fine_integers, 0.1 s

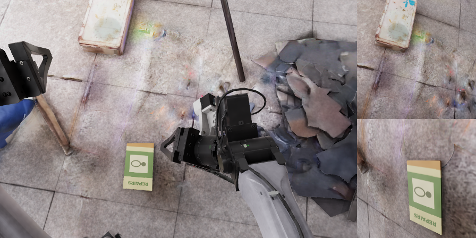R 236 51 127, 13 66 -74, 4 -75 -66, 59. L 260 283 392, 76 -7 -64, 16 -94 30, 84. Camera 51 19 809, 35 5 -94, 15 -99 0
23642,5120,12700,-24108,84,-1705,5882,25987,28263,39223,26390,4070,12106,8358

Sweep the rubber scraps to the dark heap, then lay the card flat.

23508,4652,12977,-24373,-113,-1862,6026,25981,28274,39213,26408,4081,12100,8400
